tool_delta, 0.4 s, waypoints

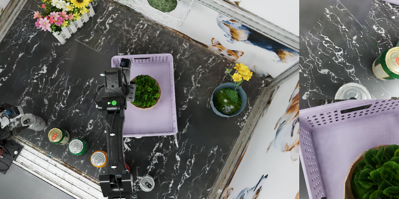R -87 1299 296, 15 87 47, 98 -7 -19, 43. L -463 1272 167, 64 71 30, 42 0 -91, 70. Camera 1483, 0 98 18, 100 0 0

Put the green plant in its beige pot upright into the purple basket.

R500499434499500500501 L500500500500500500501
